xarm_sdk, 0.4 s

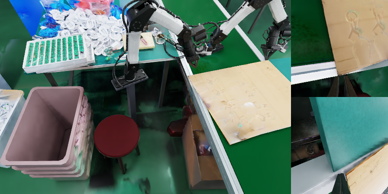R -248 -596 15, -45 22 -87, -79 36 50, 0. L -138 -47 93, -32 -33 -88, -90 41 17, 9. Camera -664 572 818, 51 -29 -81, -47 -88 2
right.set_servo_cartesian([-247.6, -595.8, 14.9, 149.9, 0.7, -114.9])
right.set_gripper_position(0)
left.set_servo_cartesian([-138.2, -47.4, 93.5, 168.9, -25.6, -109.7])
left.set_gripper_position(84)

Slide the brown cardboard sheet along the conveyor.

right.set_servo_cartesian([-265.3, -594.3, 14.1, 150.1, 1.0, -103.1])
left.set_gripper_position(90)
